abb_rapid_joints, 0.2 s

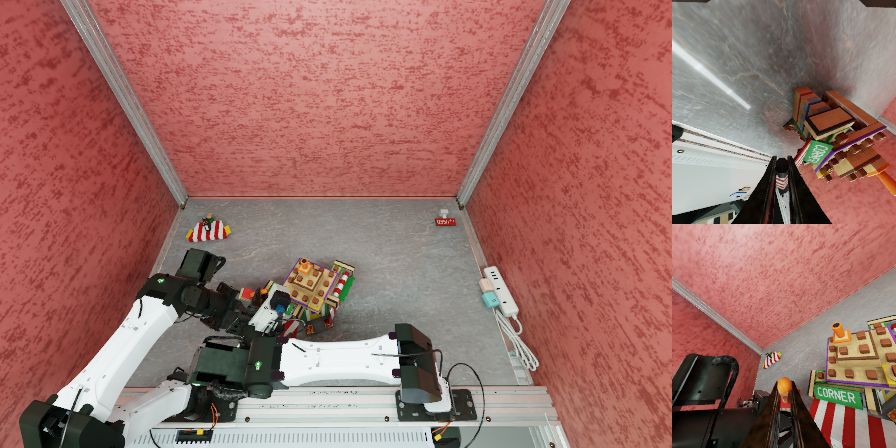R joints 88 113 104 -48 80 94, 175 122 284, 99 7 -15, -3 -81 -58, 10. L joints -13 62 52 -64 23 -76, 189 194 147, 17 -44 -88, 84 -41 36, 11. Camera -122 -36 893, 63 -1 -77, -1 -100 1
T_ROB_R: MoveAbsJ [88.4,113.2,103.6,-48.5,80.1,94.1], vmax, fine, tool0;
T_ROB_R: g_MoveTo 9.6;
T_ROB_L: MoveAbsJ [-13.0,61.5,52.2,-64.4,23.4,-76.4], vmax, fine, tool0;
T_ROB_L: g_MoveTo 11.4;

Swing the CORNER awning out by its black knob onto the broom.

T_ROB_R: MoveAbsJ [94.4,113.5,99.6,-53.4,72.6,97.4], vmax, fine, tool0;
T_ROB_R: g_MoveTo 0.0;
T_ROB_L: MoveAbsJ [-12.6,61.5,52.1,-61.6,24.7,-75.9], vmax, fine, tool0;
T_ROB_L: g_MoveTo 0.0;
